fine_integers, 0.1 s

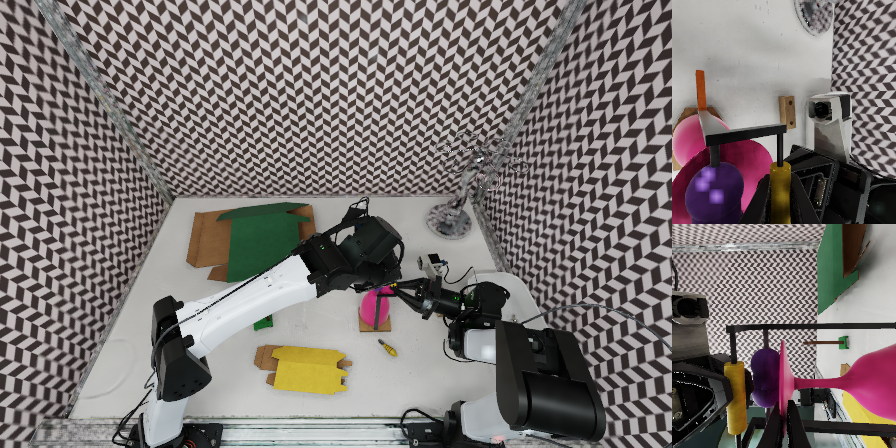R 276 -185 179, 31 95 2, 1 1 -100, 5. L 293 -170 218, 36 -56 -75, 2 -79 61, 14. Camera -42 -53 797, 64 0 -77, 0 -100 -1
27601,-18461,17862,-15415,2464,-2526,489,29298,-17030,21759,24569,1764,4433,1360

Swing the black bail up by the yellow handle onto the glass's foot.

27128,-18278,16479,-15462,3041,-1693,0,29409,-18926,21424,24170,1646,4285,962
